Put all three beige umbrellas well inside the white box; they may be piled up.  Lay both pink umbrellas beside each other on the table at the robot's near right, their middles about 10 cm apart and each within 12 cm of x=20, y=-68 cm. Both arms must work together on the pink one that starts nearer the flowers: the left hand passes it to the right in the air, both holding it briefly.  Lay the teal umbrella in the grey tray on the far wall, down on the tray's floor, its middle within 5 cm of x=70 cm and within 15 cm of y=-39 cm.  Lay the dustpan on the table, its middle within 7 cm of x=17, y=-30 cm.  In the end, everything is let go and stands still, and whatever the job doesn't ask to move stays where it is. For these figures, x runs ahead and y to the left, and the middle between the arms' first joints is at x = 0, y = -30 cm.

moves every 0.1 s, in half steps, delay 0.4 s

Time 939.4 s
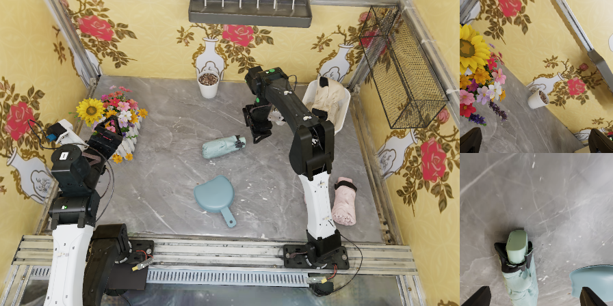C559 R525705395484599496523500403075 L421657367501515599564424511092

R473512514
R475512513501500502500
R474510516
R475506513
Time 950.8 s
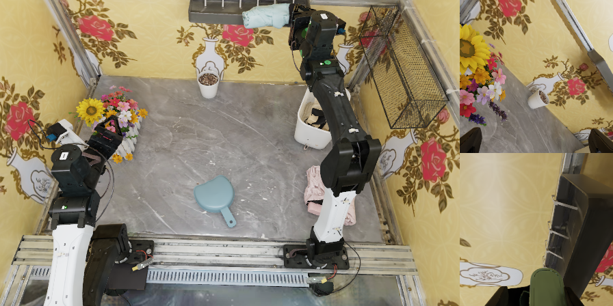C559 R553621447490500599503600500046 L421657367501515599564424511092

R516392476537502506490
R516392476537502506490
R516394478537502506490
R516392476537502506490
R516394476537502506490
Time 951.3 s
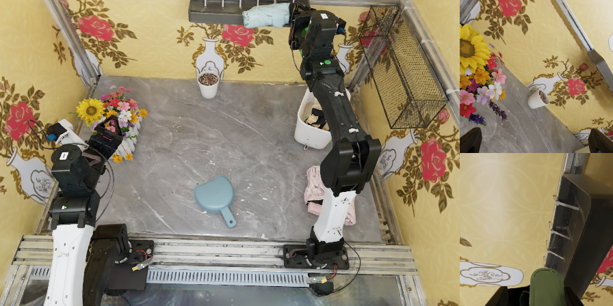C559 R553621447490500599503600501046 L421657367501515599564424511092

R516392478537502506490
R516394478537502506490
R516394476537502506490
R516392476537502506490
R516392476537502506490
R516392476537500506490
R516392476537500506490
R516392476537502506490
R516394478537502506490
R516394478537502506490
R516394478537502506490
R516392478537502506490
R516394476537502506490
R516398476535502505490
R515406478533502505490
R515408478532502503490
R512408477532502503490
R515408478532502503490
R512408477532500503490
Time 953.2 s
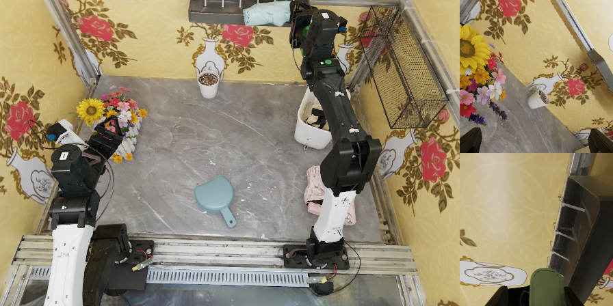C559 R553619447490498599503600503046 L421657367501515599564424511092

R512408477532500503490
R513408479532502503490
R512408477532502503490
R512408477532502503490
R512408477532500503490
R512408477532500503490
R512408477532500503490
R512408477532502503490
R512408477532500503490
R512408477532500503490
R512408477532500503490
R512408477532502503490
R512408477532502503490
R510412478530502504490
R508420479528500503490
R508424479528500503490
R508426479526500504490
R508426479526500504490
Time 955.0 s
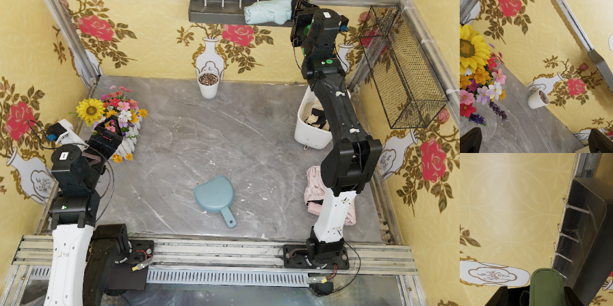C559 R554618447490496599503600505046 L421657367501515599564424511092

R508428479526500504490
R508428479526500504490
R508428479525502502490
R508428479525502502490
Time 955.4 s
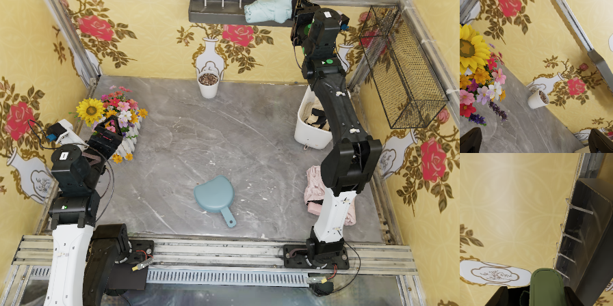C559 R554617447490495599503600506046 L421657367501515599564424511092

R508430479525502502490
R506430480523500503490
R506430480523500503490
R506430480523500503490
R506432480523500503490
R509432481523502503490
R507436482523500503490
R507438482521500504490
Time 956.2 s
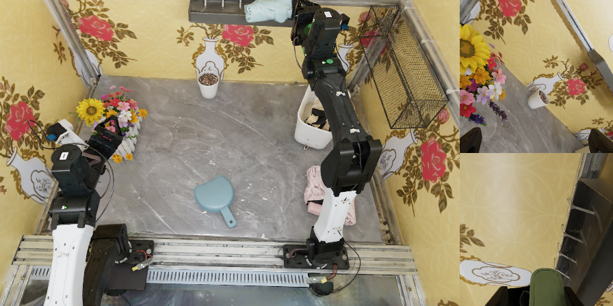C559 R554616447490494599503600506046 L421657367501515599564424511092

R507440482521500504490
R505442482520500502490
R505442482519500503490
R505444482519500503490
